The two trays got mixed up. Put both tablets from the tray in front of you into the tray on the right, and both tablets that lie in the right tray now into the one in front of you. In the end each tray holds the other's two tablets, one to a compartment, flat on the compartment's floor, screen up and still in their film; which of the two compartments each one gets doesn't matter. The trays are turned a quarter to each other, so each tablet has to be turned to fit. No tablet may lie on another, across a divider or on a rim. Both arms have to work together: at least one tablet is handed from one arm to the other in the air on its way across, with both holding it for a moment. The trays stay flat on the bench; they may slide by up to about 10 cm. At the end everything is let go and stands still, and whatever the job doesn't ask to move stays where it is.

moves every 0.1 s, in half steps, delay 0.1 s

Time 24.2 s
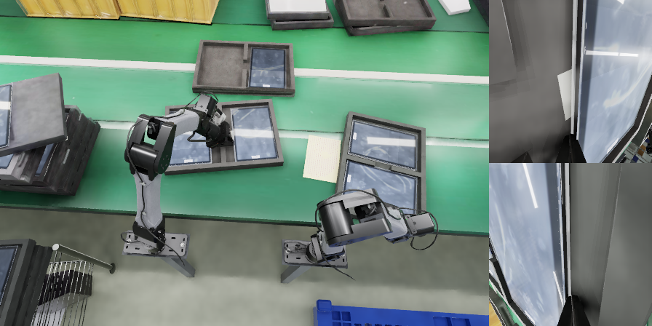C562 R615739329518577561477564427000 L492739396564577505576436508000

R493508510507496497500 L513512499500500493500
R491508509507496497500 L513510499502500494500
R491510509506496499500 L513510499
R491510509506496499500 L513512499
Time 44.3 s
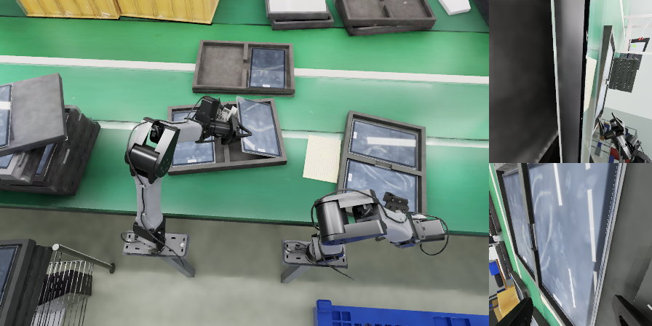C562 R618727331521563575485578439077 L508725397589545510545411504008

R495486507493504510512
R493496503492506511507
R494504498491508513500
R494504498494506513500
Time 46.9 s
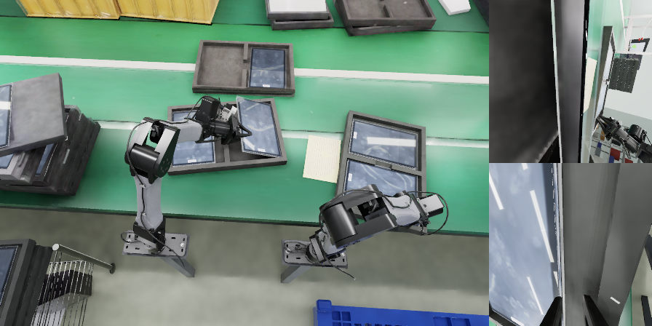C562 R616736327512592537476539411019 L508725398589545510545411504009

R486518492455506519494
R487516494457508519500
R486514495464508516500
R486514495470508515500
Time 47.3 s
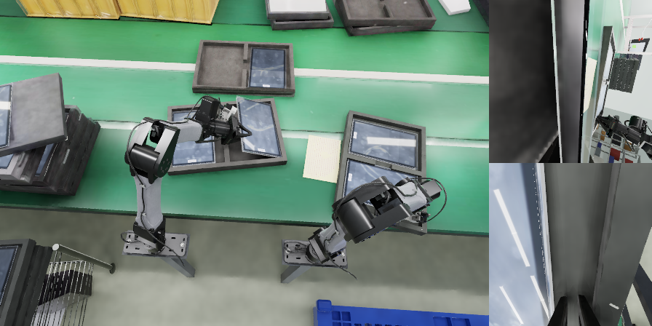C562 R616739327505599516475517405011 L508725398589545510545411504009

R487514501483508510509
R489514505494508505509
R488512506497506505515
R486514502495506507511
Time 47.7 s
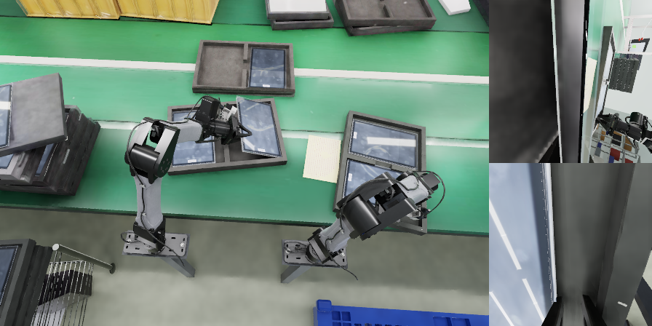C562 R617739328505599510475511404020 L508725398589545510545411504009

R486514500495506507510
R486512500495506507509
R486514500495506507509
R486514500495506507509
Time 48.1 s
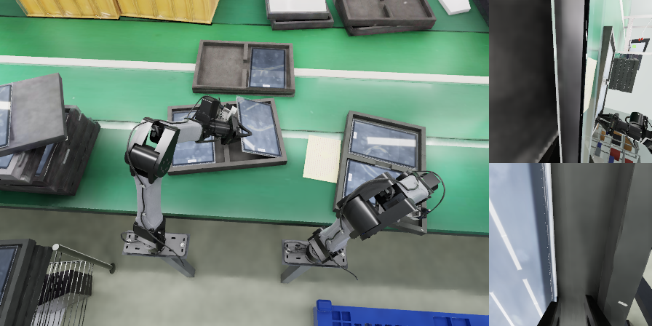C562 R617739328505599510474511404024 L508725398589545510545411504009

R486512502501506506492
R487510505507506505492
R487510508522506501478
R490510518535504495483
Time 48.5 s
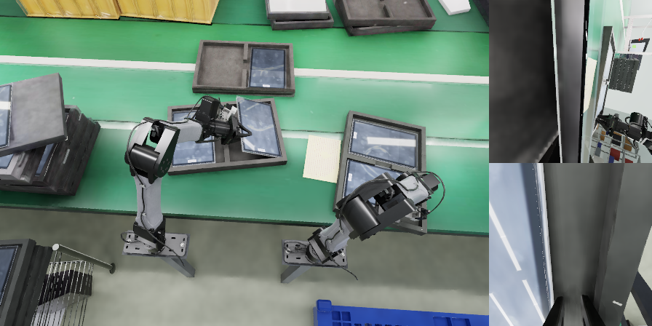C562 R616739326505599509473510404011 L508725398589545510545411504009

R493510524549502493500
R493510527555498492500
R494510530559498493500
R493512531559496493500
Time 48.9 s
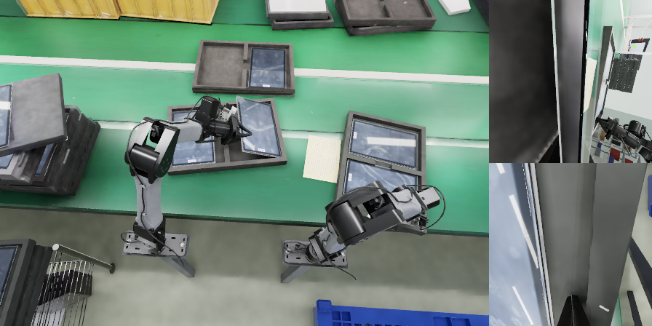C562 R616739326512595529473532409000 L508725398589545510545411504009

R491512533551496494500
R490510532544496497500
R489510534536496498500
R488510535534496500500
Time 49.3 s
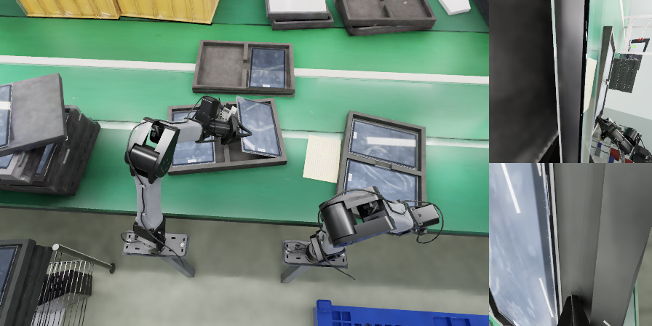C562 R618739328519584551476554419000 L508725398589545510545411504009

R487510532530496502500
R486512534530494502500
R484512530527494504500
R483510527524494504500
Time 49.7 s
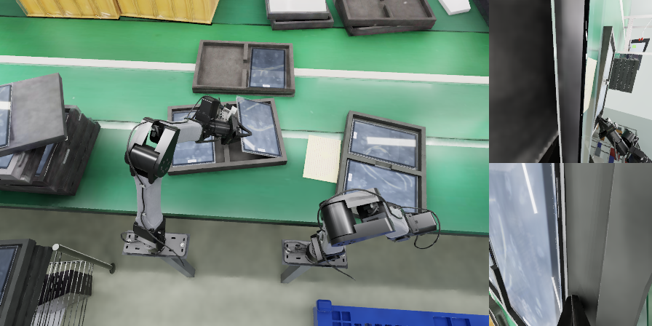C562 R618739329523576560478564427000 L508725398589545510545411504009

R483508525518494505500
R481512521513494506500
R481512521509494509500
R479512519508494510500
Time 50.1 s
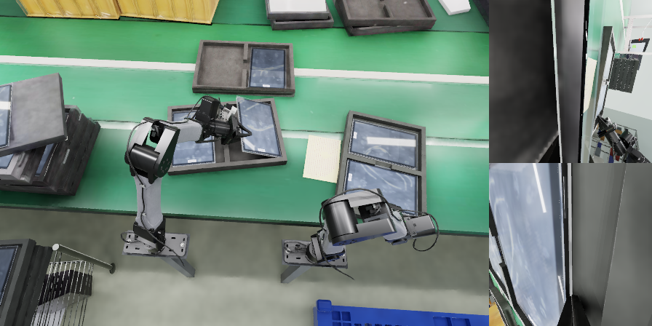C562 R619738330524572565480569430000 L508725398589545510545411504009

R477512518508494510500
R479512517508494510500
R479514517508494510500
R479514517508494510500
R479512517506494509500
R479514517506494509500
R479512517506494509500
R479512517506494509500
R479512517506494509500
R479512517506494509500
R479512517506494509500
R488506514506492509514
R500498510507492507507
R501492508508492506509
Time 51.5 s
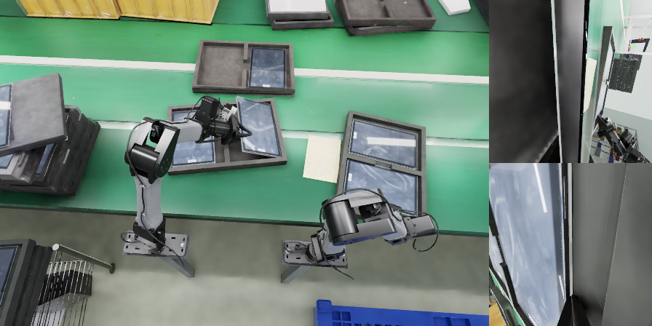C562 R619738330523572565479569431000 L508725398589545510545411504009

R500490507509492504509
R500488507509496504514
R498486506508496503512
R500482507508498503517
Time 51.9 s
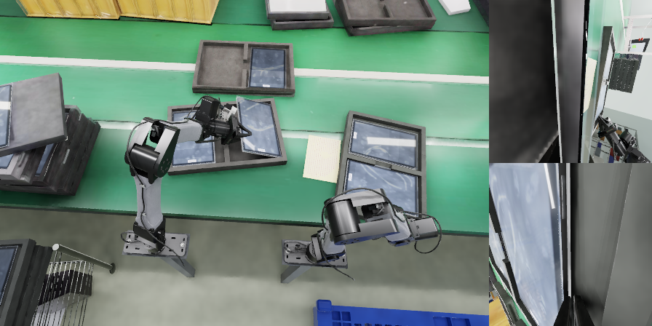C562 R618737330521571567481570432005 L508725398589545510545411504009

R499480509508498503515
R499480509510498502520
R498482510509498504516
R501480513510498502521
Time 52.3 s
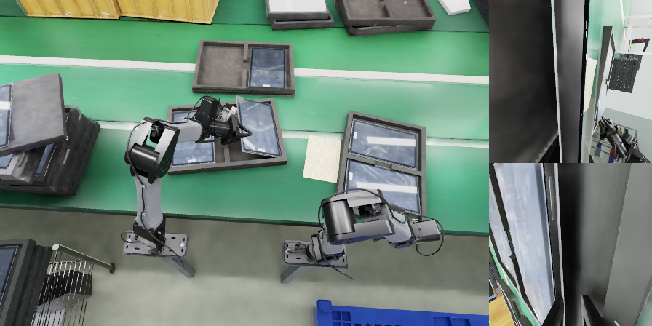C562 R618735329521569569481572434021 L508725398589545510545411504009

R500484514508498503515
R501482516508498503520
R500500500500500500515
R500500500500500500510
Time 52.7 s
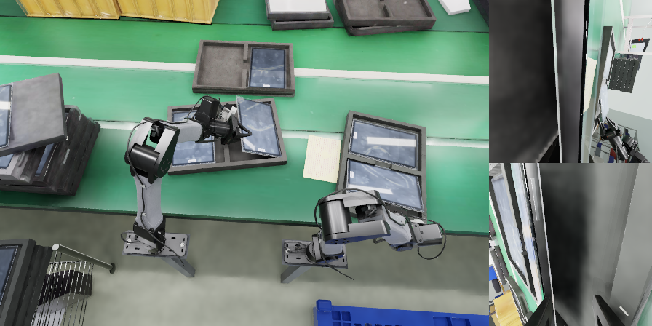C562 R618731329523565573482576437042 L508725398589545510545411504009

R500518497
R497518500
R497520500
R497520500
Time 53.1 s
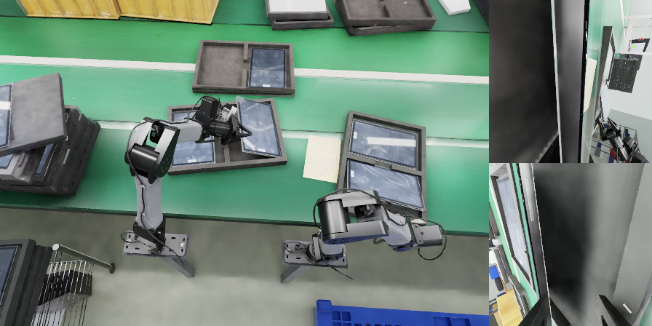C562 R618730329523564574483577439046 L508725398589545510545411504009

R497520500
R499514509497496505507
R499508519499494509506
R501504520497494508513
R505498518497496505511
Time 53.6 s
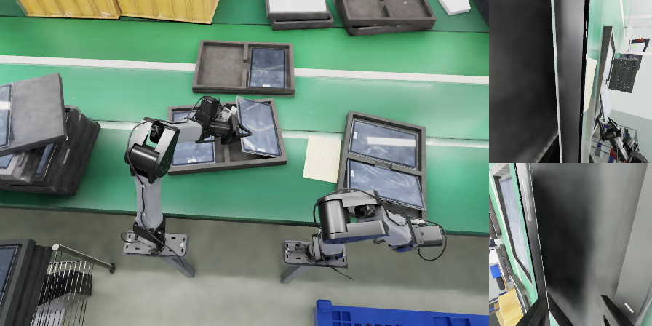C562 R619730329523563574483578439051 L508725398589545510545411504009

R503496520497496505518
R503500520494498505514
R502500521493498507519
R502502521491498506513
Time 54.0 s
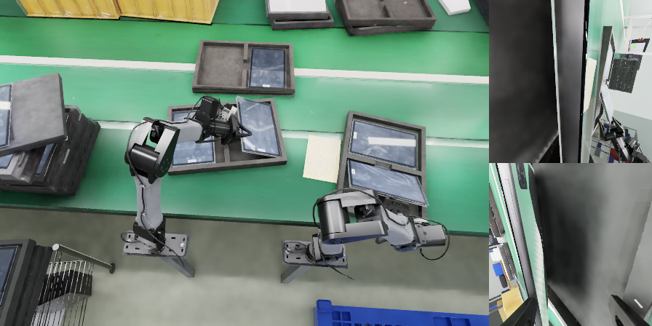C562 R619727329522562576483579441070 L508725398589545510545411504009

R502502521489498505518
R502506521488498506512
R502514518487500508507
R500522514488500511500
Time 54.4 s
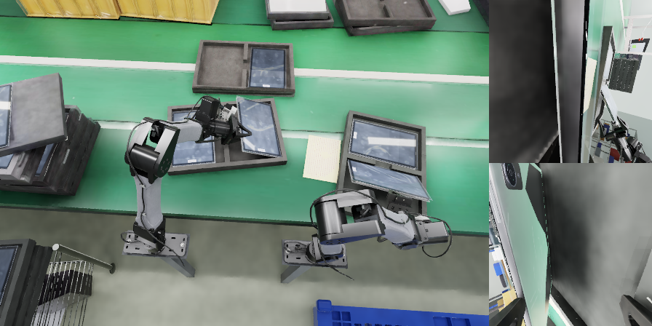C562 R619725330522561576484579441089 L508725398589545510545411504009

R501522516489500509500
R501522516489500509500
R501520516487500508500
R501520516487500508500
R501520516487500508500
R501522516489500509500
R501522516489500509500
R501520516487500508500
R501520516487500508500
R501520516487500508500
R501522516489500509500
R501520516489500509500
R501520516487500508500
R514496532503494492500
R527472548519488477500
R527474558523488477500
R527474566529486476500
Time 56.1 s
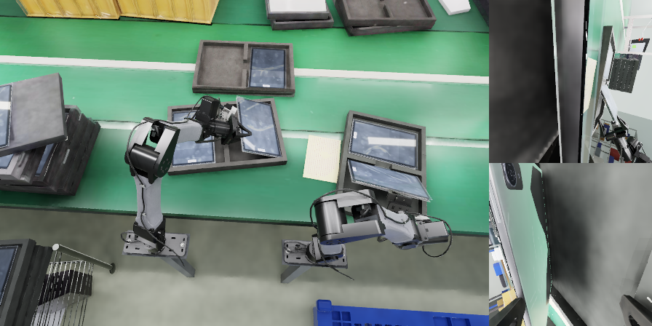C562 R620725331523561576485580441089 L508725398589545510545411504009

R526476567527488480500
R523478568527488482500
R520476565526490484500
R517476566525492486500
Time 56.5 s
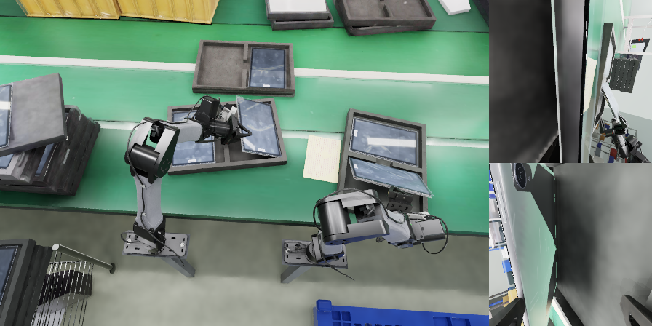C562 R622725335526553581490585448090 L508725398589545510545411504009

R511484561522494493500
R503494558519494501500
R494510550514498512500
R487522542508500520500
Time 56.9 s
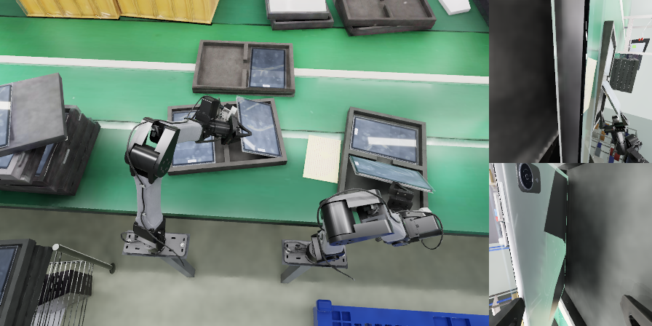C562 R624724338528545585493589455090 L508725398589545510545411504009

R488504541507498517500
R492484543507496515500
R493484541505496511500
R495486543503496510500
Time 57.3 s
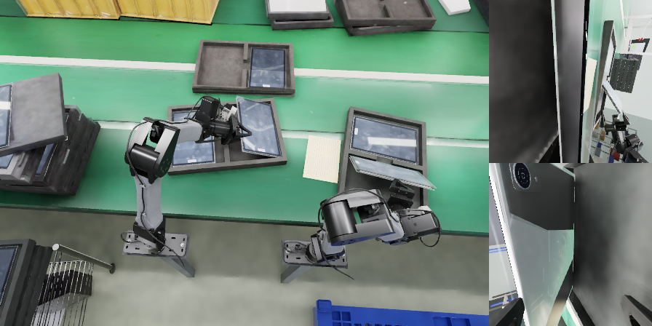C562 R624722341528541587490591460090 L508725398589545510545411504009

R496490541503494507500
R494494537503494507500
R494498533500494507500
R493500531500494507500
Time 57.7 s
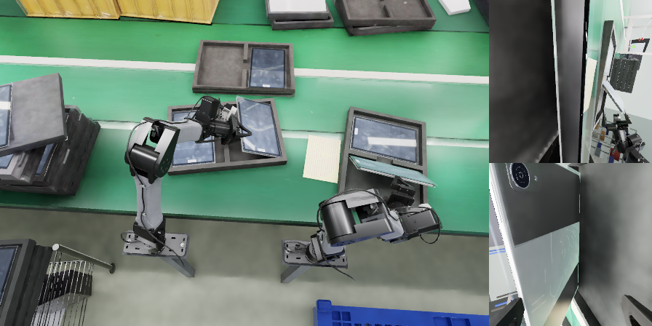C562 R624721342528540587489591461090 L508725398589545510545411504009

R492500529500494507500
R492500529500494507500
R492502529500494507500
R492502529500494507500
R492502529500494507500
R492502529500494507500
R492502529500494507500
R492502529500494507500
R492502529500494507500
R492502529498494506500
R494492537507488497492
R494484547514482488492
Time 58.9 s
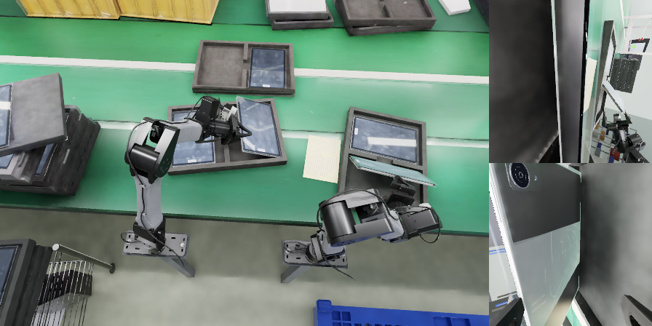C562 R624721342528540587489592462089 L508725398589545510545411504009

R490482552520482489484
R485486553522482493488
R479492547522484501483
R478494546520484507489
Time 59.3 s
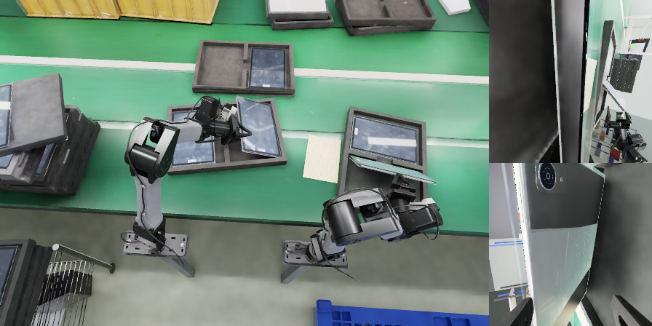C562 R626717346528531591499595468070 L508725398589545510545411504009

R473508542516486519485
R468520539512488528489
R467532533507490535490
R466544527502494543495
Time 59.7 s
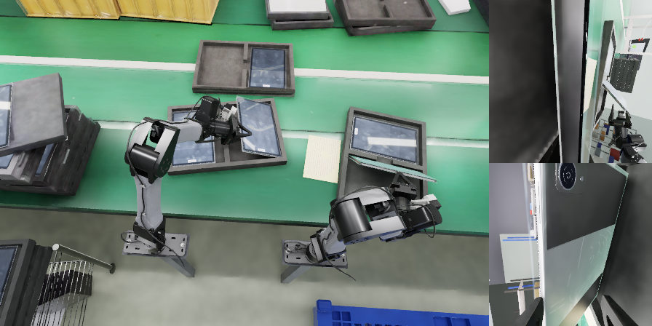C562 R627714348527522594502597476053 L508725398589545510545411504009

R469530527500492534505
R473512528500490527507
R475494529502490518515
R478472528505488511511
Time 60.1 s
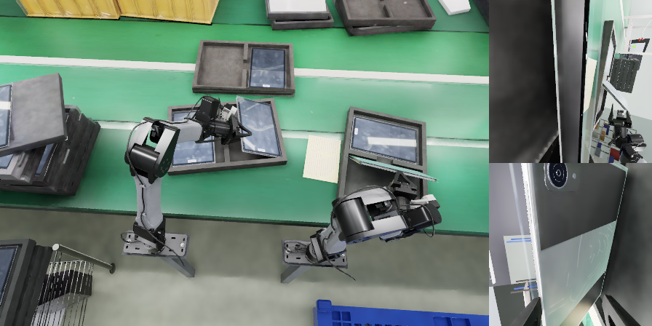C562 R626715348526522594497597477060 L508725398589545510545411504009

R481448531507486500518
R487426532512482489513
R490428532514482488509
R495428528517482483500
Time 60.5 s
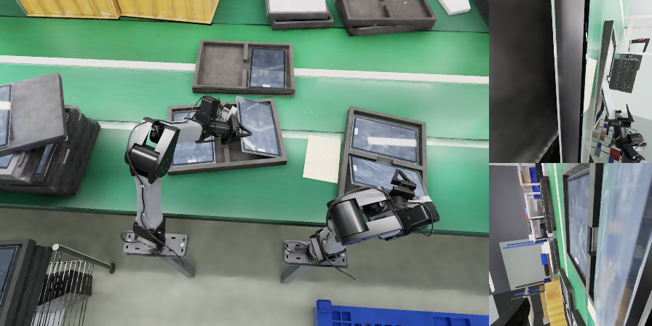C562 R625717348526528592489596474081 L508725398589545510545411504009

R495422531518480478500
R495420531518480478500
R495420531518480478500
R495420531519480477500
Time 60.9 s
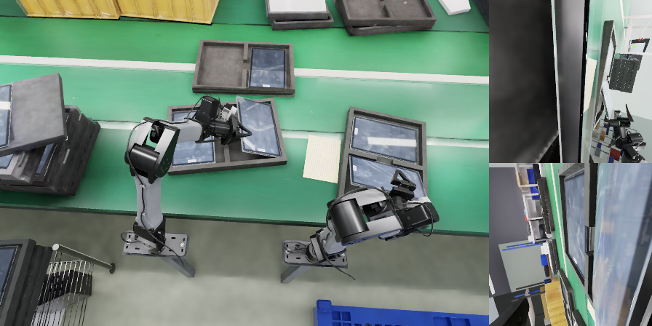C562 R625718348527529592488596473082 L508725398589545510545411504009

R495418531519480477500
R495418531519480477500
R495418531519480477500
R495418531519480477500
R495418531519480477500
R497422529519480477500
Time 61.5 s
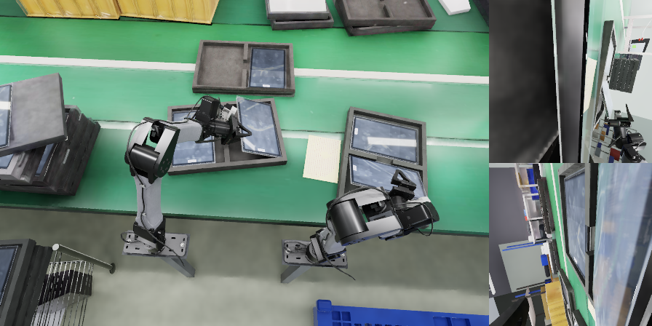C562 R625717349526528592488596474082 L508725398589545510545411504008

R496434524515482479500
R494452515513484482500
R493464510510488485500
R493466510509488487500
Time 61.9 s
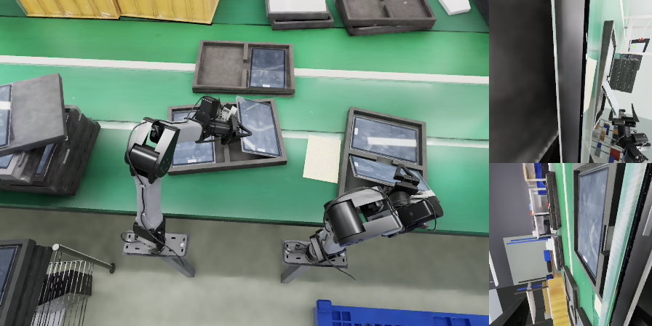C562 R625712351524525594492597477082 L508725398589545510545411504009

R493466510509488487500
R493468510509488487500
R493468510509488487500
R493468510509488487500
R493468510509488487500
R493468510509488487500
R493472507509490487500
R494478505507492490500
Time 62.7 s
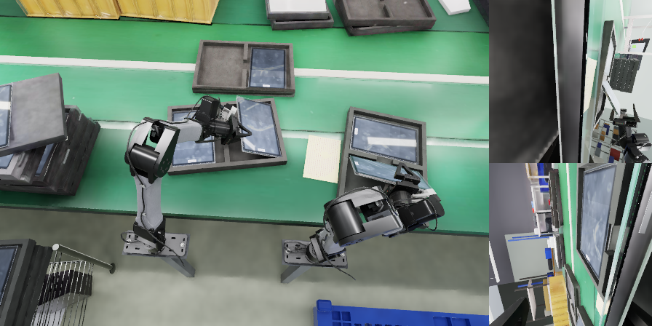C562 R625710352522522595495598478082 L508725398589545510545411504008

R495488504505496493500
R497494500
R497496500
hold
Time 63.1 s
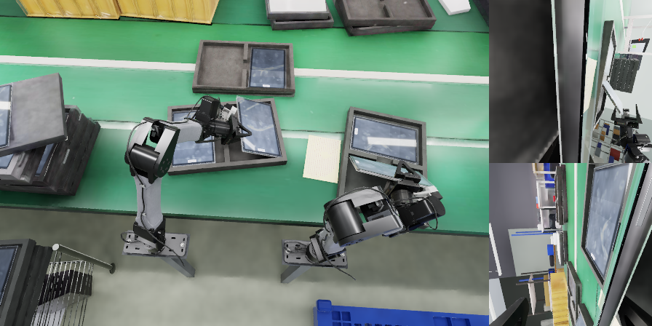C562 R625708352521519596499598481082 L508725398589545511545411504008

hold
hold
R493522495492506501488
R487542491482514505488
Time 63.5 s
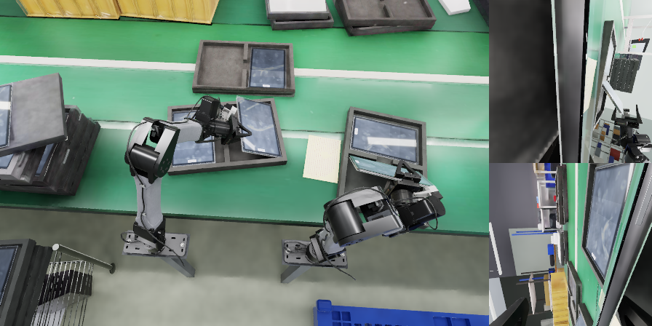C562 R625707352521519596499598481080 L508725398589545511545411504008

R488560486474522506483
R491580481466530510489
R494596477462534515479
R497608473459536517484
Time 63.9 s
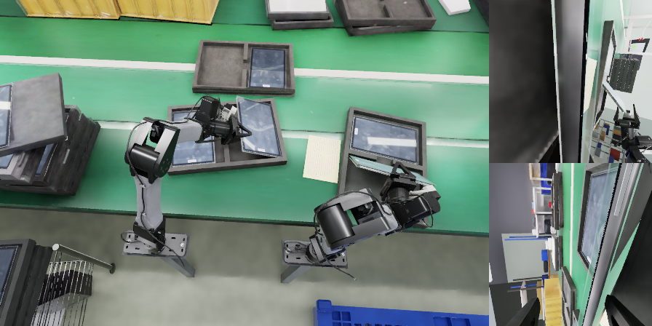C562 R624708353528524593501597475058 L508725398589545511545411504008

R496612468461536521473
R495612465462534522481
R494602467472524519473
R493592468480512515482
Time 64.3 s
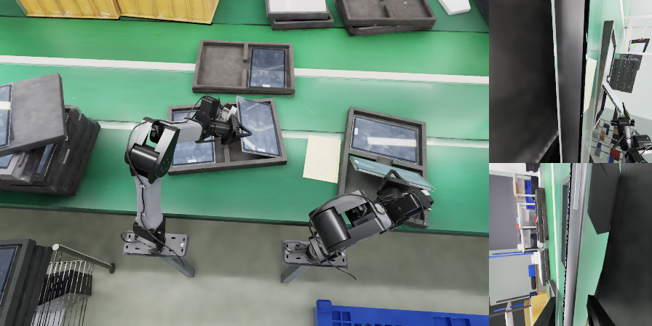C562 R624716351538535586495593464024 L508725398589545511545411504008

R491576474485508511480
R493552485491502506486
R496526495493502503490
R501516496494502501491
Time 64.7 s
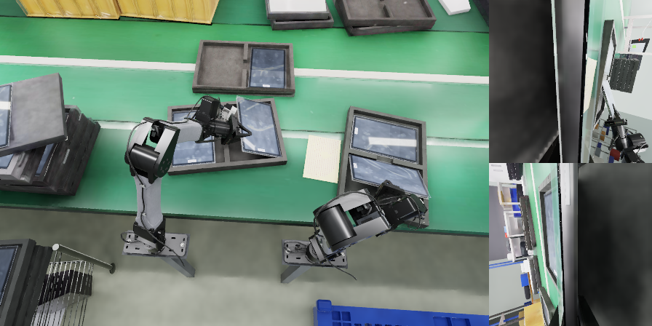C562 R623724348540542582488590459010 L508725398589545511545411504008

R501516496494502501491
R501516496494502501491
R500516497494502501491
R501516496494502501491
R501516496494502501491
R500516497494502501491
R500516497494502501491
R501516496494502501491
R501516496494502501491
R500516497494502501491
R500516497494502501491
R501516496494502501491
R501516496
R505468503502496487491 L505442506520508489492
R510422510512490472491 L512382514540516477492
R506400502511490474491 L506366509538516478492
R505382493510490475491 L499348509537514479492
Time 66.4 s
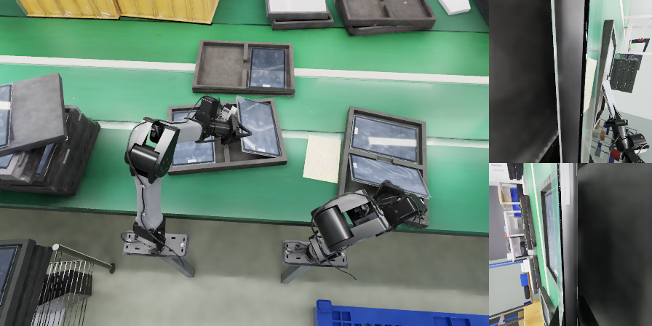C562 R623722348540541582489591460009 L507725398588545511545411504008

R493376493507488483491 L496320502535514481492
R482386490502486490491 L499298494537518479492
R441416515500470497491 L493282493538516478492
R408442538498454503491 L480280493536514476492
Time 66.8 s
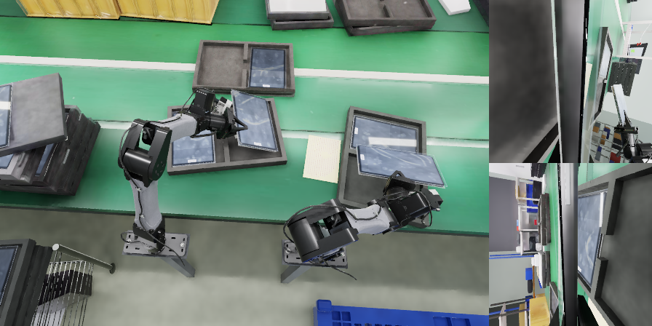C562 R623703348540534585501593463009 L503716400588546514546411504009

R373470562496438509491 L451290497530506475492
R350480581496424509491 L430302499526500474492
R339482590497416508491 L414310501525494471492
R340478593498414506491 L408310502527492472492
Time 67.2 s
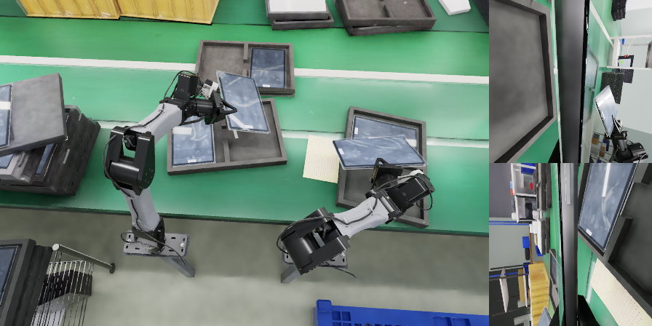C562 R604699358511538592508592461009 L492699406586544525544410505008

R346472590499416504491 L411304501530494472492
R354472586499420504491 L417298500532496471492
R358474576502424504491 L421294498534496473492
R359476575502426504491 L421294494536496474492
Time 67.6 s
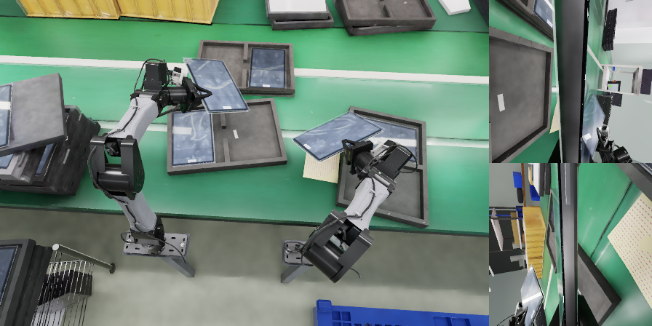C562 R579696374470540586523591465009 L471686414581540542539409513008

R353486573502424504491 L422316504529496476492
R346492573501424506491 L419338514523494477492
R347498568501424508491 L423342512525496478492
R350500564500428510491 L429350511525496481492
